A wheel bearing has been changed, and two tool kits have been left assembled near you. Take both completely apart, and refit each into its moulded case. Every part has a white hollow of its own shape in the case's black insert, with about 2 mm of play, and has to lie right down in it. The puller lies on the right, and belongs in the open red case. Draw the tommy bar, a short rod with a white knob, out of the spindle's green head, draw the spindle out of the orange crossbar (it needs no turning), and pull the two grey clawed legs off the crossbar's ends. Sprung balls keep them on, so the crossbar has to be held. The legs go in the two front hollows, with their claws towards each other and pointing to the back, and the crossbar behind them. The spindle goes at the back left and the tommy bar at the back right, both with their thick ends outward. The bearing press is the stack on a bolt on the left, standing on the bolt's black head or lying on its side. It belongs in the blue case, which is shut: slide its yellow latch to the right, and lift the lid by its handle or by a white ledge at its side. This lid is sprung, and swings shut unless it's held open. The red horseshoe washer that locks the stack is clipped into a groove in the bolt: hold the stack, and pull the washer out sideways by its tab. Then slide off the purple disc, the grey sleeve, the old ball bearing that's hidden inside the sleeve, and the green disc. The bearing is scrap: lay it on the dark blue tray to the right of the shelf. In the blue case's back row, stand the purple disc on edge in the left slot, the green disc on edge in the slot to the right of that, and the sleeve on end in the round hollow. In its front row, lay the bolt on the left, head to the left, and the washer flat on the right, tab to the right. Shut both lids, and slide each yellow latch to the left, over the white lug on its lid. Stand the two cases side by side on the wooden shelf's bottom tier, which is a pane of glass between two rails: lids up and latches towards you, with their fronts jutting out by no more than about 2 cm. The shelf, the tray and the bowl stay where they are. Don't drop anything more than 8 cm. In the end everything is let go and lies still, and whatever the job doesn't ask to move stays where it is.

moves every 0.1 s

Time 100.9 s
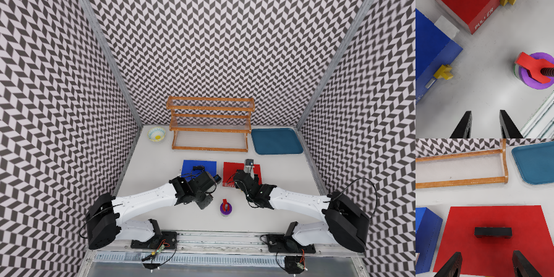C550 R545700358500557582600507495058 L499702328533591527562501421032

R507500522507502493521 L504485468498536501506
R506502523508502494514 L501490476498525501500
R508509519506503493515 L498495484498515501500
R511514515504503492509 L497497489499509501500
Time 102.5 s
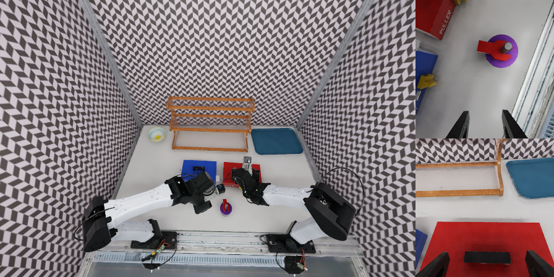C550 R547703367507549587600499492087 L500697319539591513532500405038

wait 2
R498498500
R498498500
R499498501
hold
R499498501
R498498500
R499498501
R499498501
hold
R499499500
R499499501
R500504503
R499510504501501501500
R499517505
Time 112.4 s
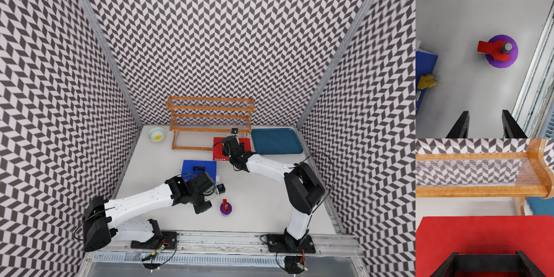C550 R533690399506552585600498494064 L500698319539591513532500405038

R489508532
R490508531
R491508530
R494509529
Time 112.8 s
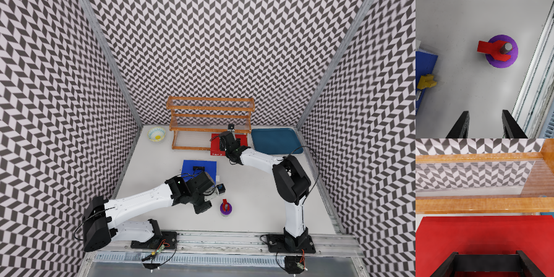C550 R530694410507552585600499493064 L500698319539591513532500405038

R497510529500499500490
R499512523
R499513518
R499513509
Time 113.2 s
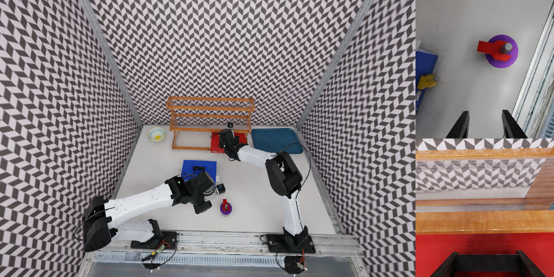C550 R531700418508553584600497492064 L500698319539591513532500405038

R497513503
R496512501
R497513500502499502490
R498516499
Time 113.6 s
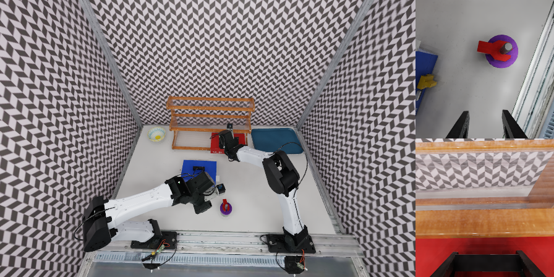C550 R530703419507552585600498492064 L500698319539591513532500405038

R500521497
R501524495
R502525493
R502520493
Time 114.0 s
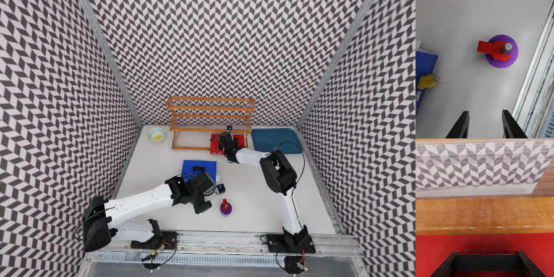C550 R530707420507551586600499492064 L500698319539591513532500405038

R502513494
R502510494
R503511494
R503511493
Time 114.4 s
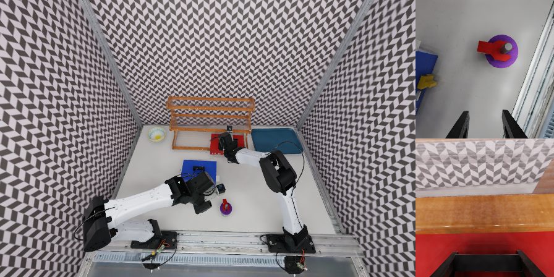C550 R530707420507551586600499492064 L500698319539591513532500405038

R503511493
R502510493
R503510493
R502510493496500500490
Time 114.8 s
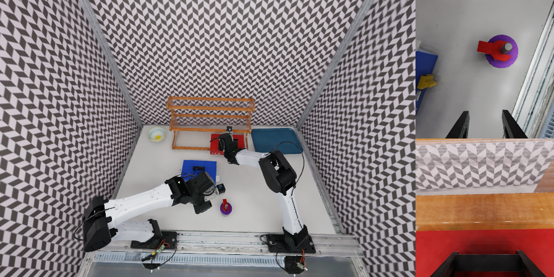C550 R530707420507549587600499493064 L500698319539591513532500405038

R502510493496499500490
R502510494496499500490
R502510494495500500490
R501510494495500500490
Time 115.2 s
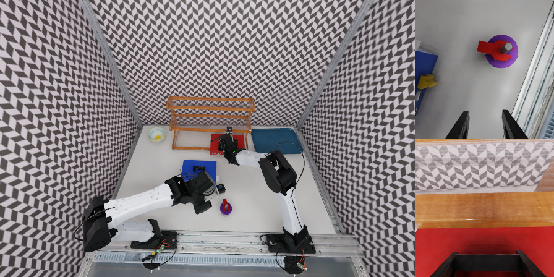C550 R530707420506548587600499493064 L500698319539591513532500405038

R500510494495500500490
R501510495495500499490
R501507496497500500490
R501504498
R500502500500500500490
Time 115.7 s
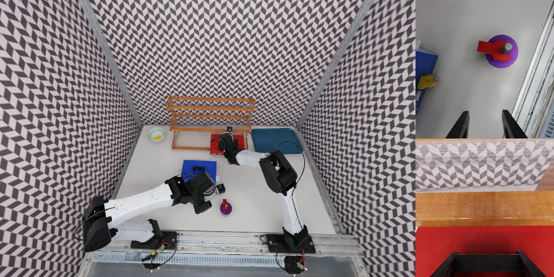C550 R530707420506549587600499494064 L500698319539591513532500405038

R500499501
R499499501501500500521
R499499501501500500521
R500501500500499499515
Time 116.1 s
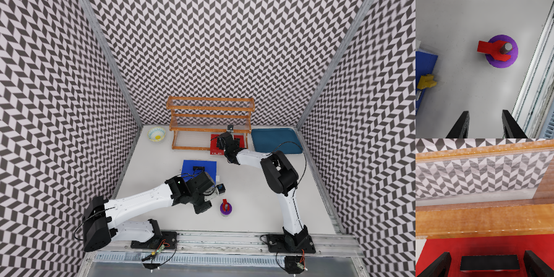C550 R529703420505546589600505492083 L500698319539591513532500405038

R502513498497499495500
R502524497495498492500
R502526496494498491500
R503525497494498491500
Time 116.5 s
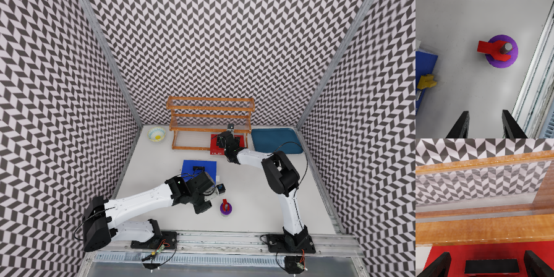C550 R529701421504544590600506492084 L500697319539591513532500405038

R503525497494499492500
R502522487495499494500
R501513479497500496500
R500504462
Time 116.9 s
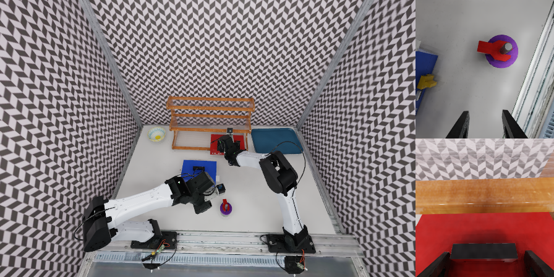C550 R530708418506549587600499493084 L500697319539591513532500405038

R496491449502500501500
R497485442513501503490
R500484444524503506490
R504493461528503506487
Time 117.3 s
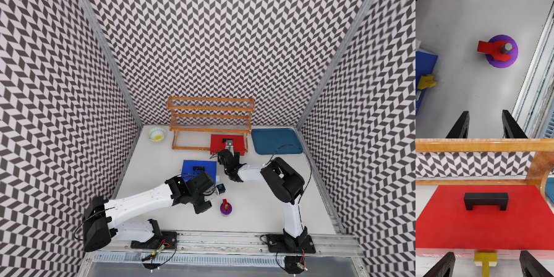C550 R529711398505542591600497495072 L500697319539591513532500405038

R506497477528503505492
R504496498521503505500
R504504506513503503500
R503498507508503503500
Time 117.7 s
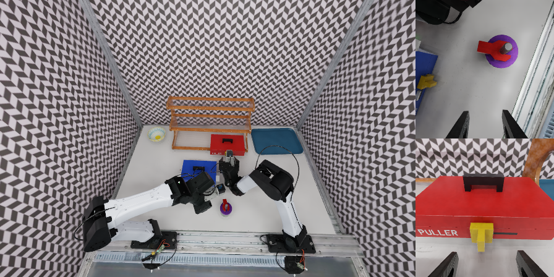C550 R530718394506529596600496495067 L500697319539591513532500405038

R502493505506502503500
R501488504505502504500
R501488504504502504500
R502490503503502503500
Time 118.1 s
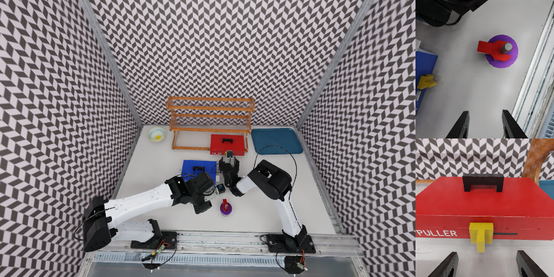C550 R530718394506527596600496495067 L500697319539591513532500405038

R502491503503502503500
R501491503503502503500
R500492502502501503500
R499494502
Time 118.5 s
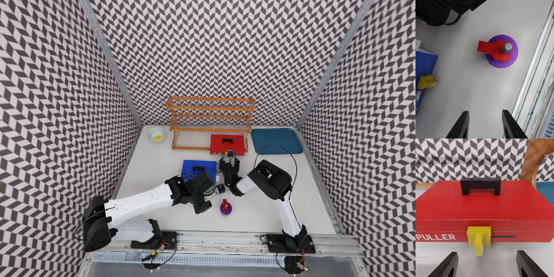C550 R531717394507526596600497493067 L500697319539591513532500405038

R499495501
R499495501
R499496501
R499496500
R499496500
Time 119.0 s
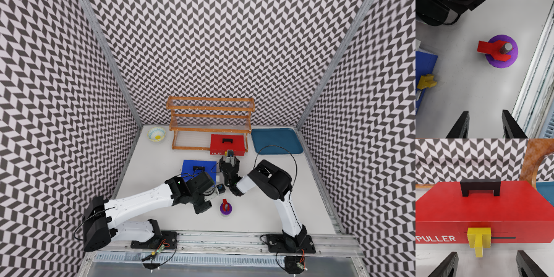C550 R530716395507525596600498493067 L500697319539591513532500405038

R499497500
R500498500
hold
hold
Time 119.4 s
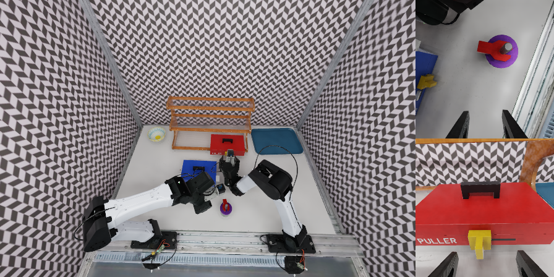C550 R530715395507525597600499493067 L500697319539591513532500405038

hold
R501503507
R503506513
R503507522
R501512525
R499517525498498497500
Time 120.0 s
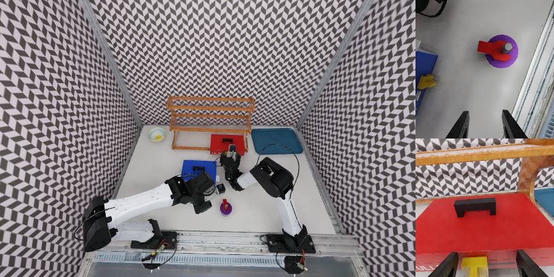C550 R532712402509521597599504490067 L500697319539591513532500405038

R498522523496497496500
R501521526496497495500
R502521527495497495500
R502522527495498494500
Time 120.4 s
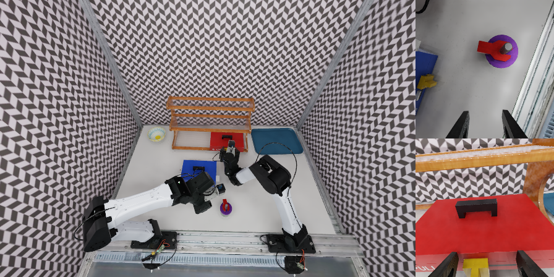C550 R532711410508521598600505491067 L500697319539591513532500405038

R502523527495498495500
R503524524495498494500
R503525520494498494500
R503526512494498494500
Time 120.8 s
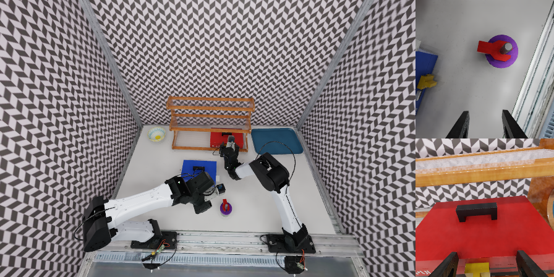C550 R532711417508520598599505491067 L500697319539591513532500405038

R502526506494498494500
R502525495494498494500
R501522488494498495500
R501516474494498495500
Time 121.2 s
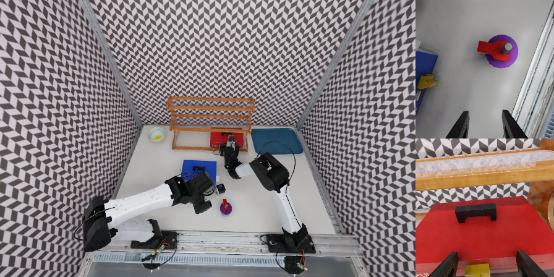C550 R533711418508521598600504491067 L500697319539591513532500405038

R500510461494498494500
R500501455495499495500
R494488456498499498500
R496487466
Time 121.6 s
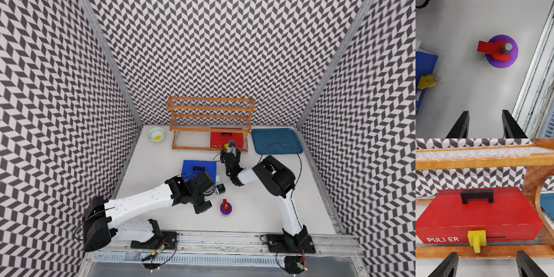C550 R532709405506524597600501494067 L500697319539591513532500405038

R500494474
R503505485498502497500
R504511490497501497500
R502512493497501497500
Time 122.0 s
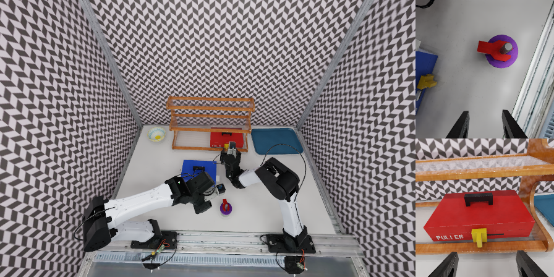C550 R532706402507523597600502493067 L500697319539591513532500405038

R501511493497500497500
R501510494497500497500
R501510494497500497500
R500509495498500497500
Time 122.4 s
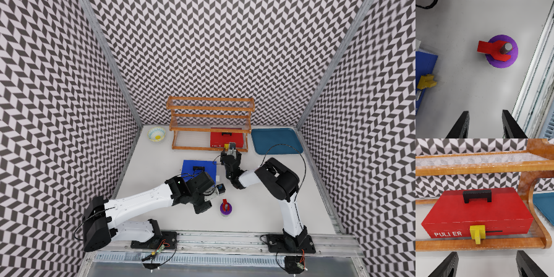C550 R532707401507524597600501492067 L500697319539591513532500405038

R500506496
R500504498
R501504499
R500503500
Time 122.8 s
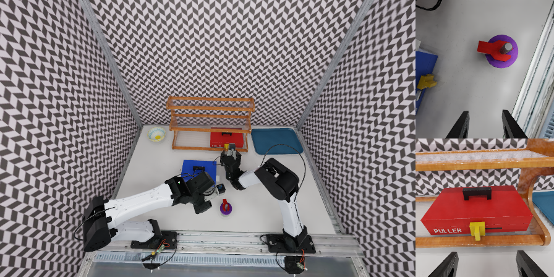C550 R532708400508524597600500492067 L500697319539591513532500405038

R500502500
R500502500
R500502500
R500502500
R500502500
R500502500
R500502500
R500502500
R500502500
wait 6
R504494497499500501500
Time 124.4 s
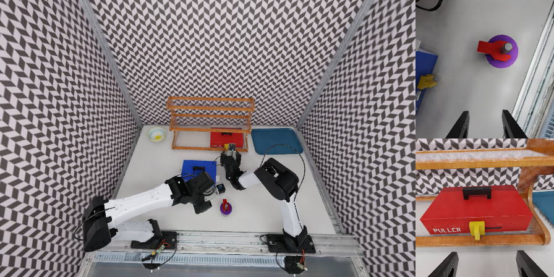C550 R532709400508525597600499492067 L500697319539591513532500405038

R509489493498500501500
R521474482494499501500
R530455473492499502500
R535439464490499504494
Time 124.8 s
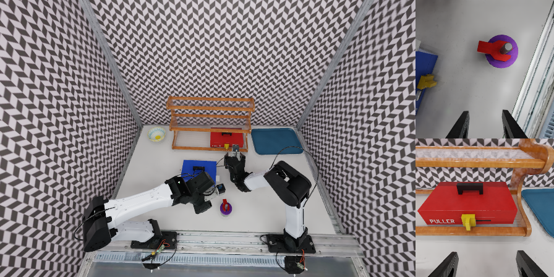C550 R538702393507530595600497493065 L500697319539591513532500405038

R538440459488500504494
R538454449484500502493
R538467440481501499500
R532478430481501497492
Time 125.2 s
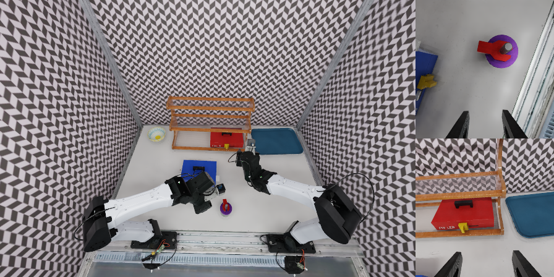C550 R549679379506536593600503492056 L500697319539591513532500405038

R526482423483502495494
R517487418488503494491
R516487419494506494494
R509492422501507496491 L501497505497496501500
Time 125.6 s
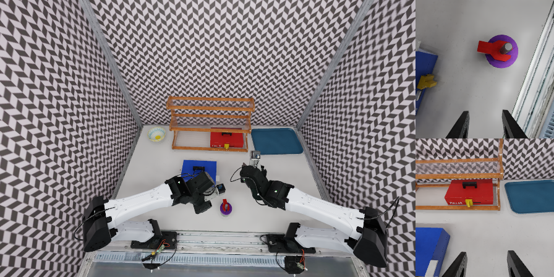C550 R546674353501544590600501498045 L500698319539591513532499405038

R505495426507507497494 L501494510493491502500
R493508435511506500492 L503490519483478505500
R484516444514504503495 L505487522474468508500
R476527456514503505494 L510490518469459510500
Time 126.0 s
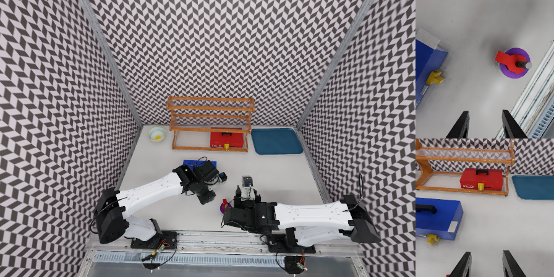C550 R536682330498540592600495504036 L503694327531595508552490415038

R469529463514500507500 L511494510466455512500
R468525474513499507500 L511499501466453515500
R467521479512498506500 L511501498466451518500
R475510488510498506500 L513504493468450520500
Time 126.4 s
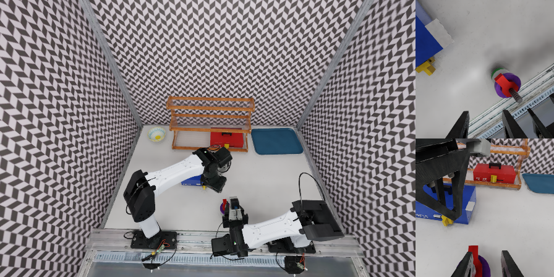C550 R526695320495532595600494507033 L510693333521598494581479445038

R481502493508498506500 L514507489469449522500
R491492498506499506500 L515510482471451523500
R495488500505500504500 L516513478474454523500
R498488501504500502500 L512511475479466519500
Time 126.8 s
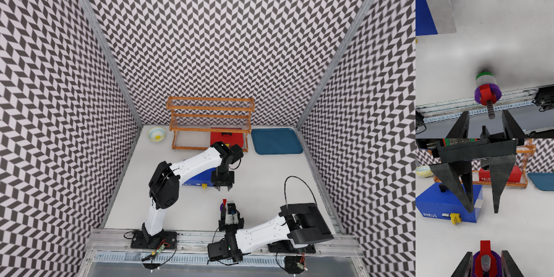C550 R521699318492528596600498508033 L518697334511597477599487492038

R499488501504500500500 L508508476484478515500
R501489501504500499500 L501503481489487510500
R501489502504500499500 L497500486492492507500
R501491501503500498500 L494499488494495506500
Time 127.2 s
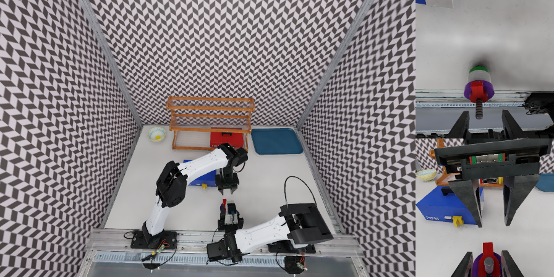C550 R520697318492527596600501508033 L522699330507595470599496509038

R502494501502500497500 L494500489494497505500
R502496501 L495500490495498505500
R502498501 L495500490495499504500
L496500492496500504500
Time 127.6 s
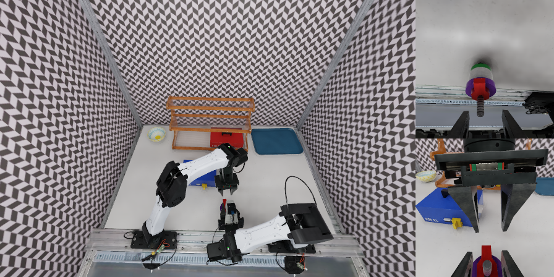C550 R520696318492525597600498508033 L521699329505595468599498512038

L497501494497500503500
L498501497
L499500498
L499500500
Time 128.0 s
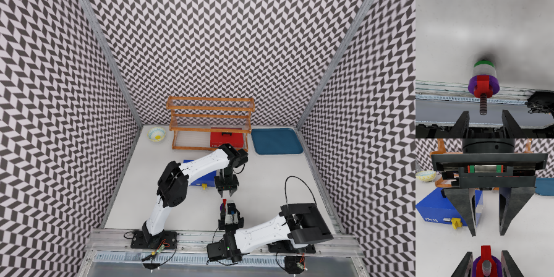C550 R521696318493525597600498508033 L520699328503594466599501512038

hold
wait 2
R500508500500499501500 L500507499
R499516500 L500514498501500499500
R500521501 L499522496
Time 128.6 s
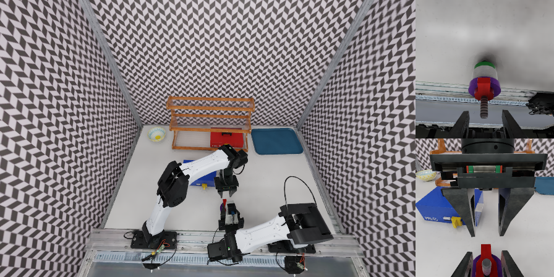C550 R521698318492525596600499509033 L520702327502594465599502512038

R499523502 L499524496
R499522502 L502519499502500497500
R499521502 L504514501503500496500
R499514502 L505511502503500495500
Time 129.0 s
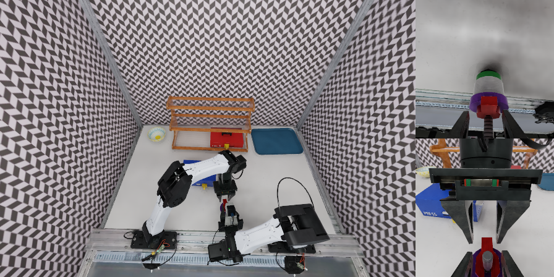C550 R520703318491525596600499510033 L519709326501593464599503512038

R500510502 L504510501503500496500
R501506502 L503506501502500497500
R502506501 L503501501502500497500
R502505501 L502499501502500497500
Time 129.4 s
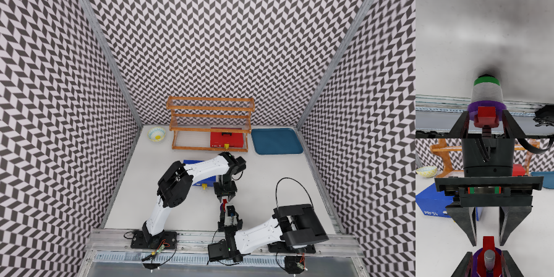C550 R520704318490525596599500510033 L519711326502594465599502511038

R502505501
R502504502
R502503501 L500498500
L501497500
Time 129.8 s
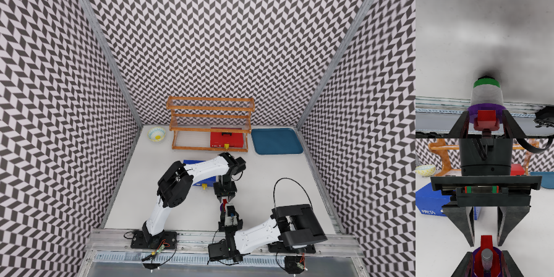C550 R520705319491525596600499510033 L519712326503594465599502511038

L501496500
L501496500
L500497500
hold
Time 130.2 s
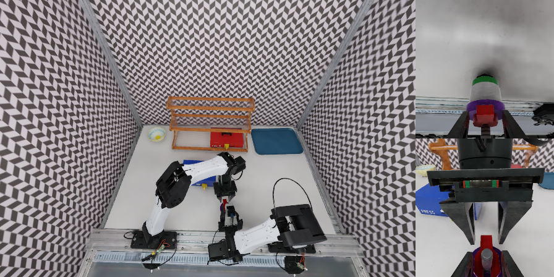C550 R521705319491525596600499510033 L520711326504594467599499511038

hold
hold
R500500500500500500467
R500500500500500500467
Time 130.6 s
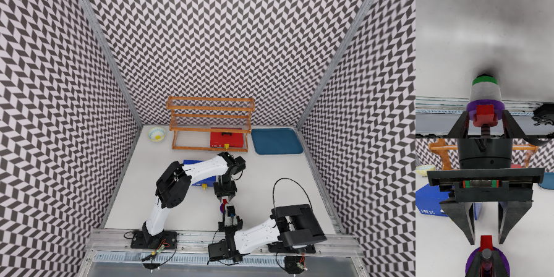C550 R520705319491525596600499510012 L520711326504594467599499511038

R500500500500500500488
R500500500500500500490
R500500500500500500490
R500500500500500499490
L500501500500500501470
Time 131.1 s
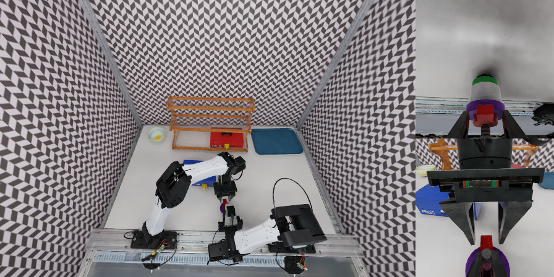C550 R520705319491525596600499510011 L520711326504594467599499511030

L500501500500500501470
L500501500500500501485
L500501500500500501492
L500501500500500501492
L500501500500500500492
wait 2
L499501506
L498500511
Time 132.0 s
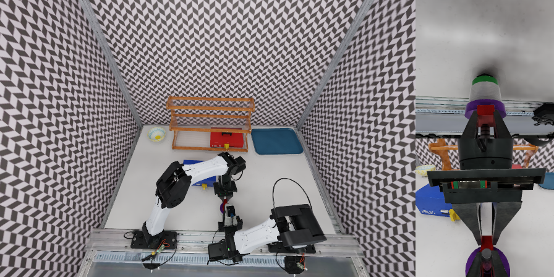C550 R520705319491525596600499510011 L520711326504594467599500512017

L497500517
L497501522
L497501525
L496500529
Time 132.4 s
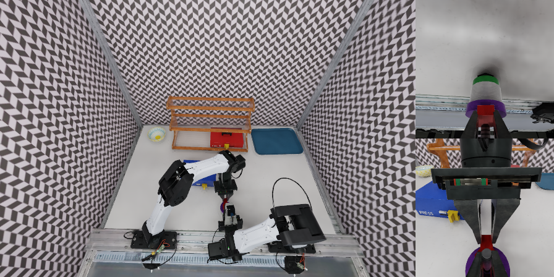C550 R521705320492524597600498509012 L520711328504593463599501512017

L496500526504500499490
L496499521504500500490
L497501510
L498502505
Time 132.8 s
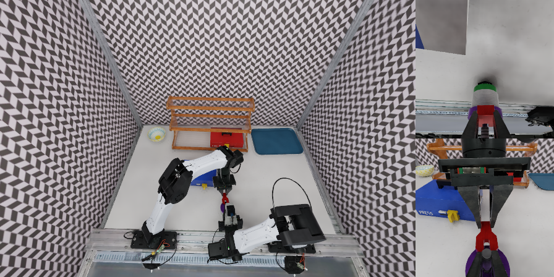C550 R521705320492524597600498509012 L519710333505594466599500514017

L498503504
L498503504
L499502503
L499501502
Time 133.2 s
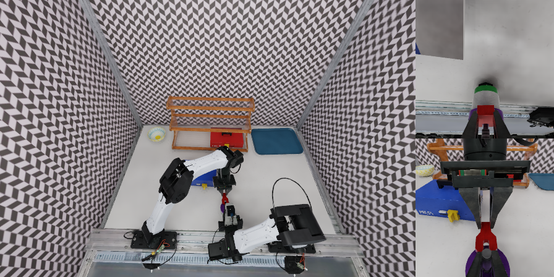C550 R521705319492524597600498509012 L519711334504594466599500512017

hold
hold
R499500500500500501520 L500493501
R499500500500500501520 L500485500
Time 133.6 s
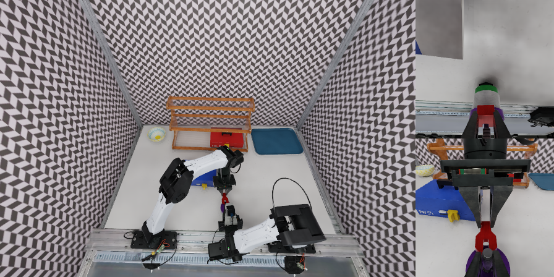C550 R521705319492524597600498509022 L519710334504594466599500511017

R499500500500500501516 L496479500501504499490
L490476499502508498490
R503497494 L477481499505522496490
R506494486 L466482500508533493490
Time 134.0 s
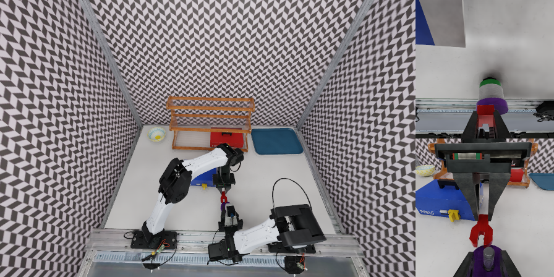C550 R521704318491524597600498510030 L517706334501595467600498499017

R512488482499503497500 L456483501510544492490
R519485484497505493500 L450486502511550492490
R537475497487511489500 L450489503511554493490
R552466508478516486500 L450492504511556494490
